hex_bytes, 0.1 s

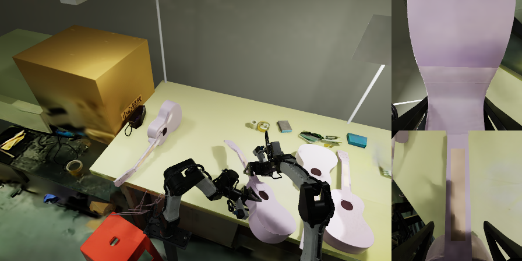R 286 1032 731, -48 81 33, 88 42 25, 88. L 275 1046 559, 89 35 -28, -40 90 -16, 67. Camera 1136, 0 71 71, 100 0 0

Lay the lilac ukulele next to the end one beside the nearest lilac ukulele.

7DF8048738008008000FA81A7F07FE817824815B71
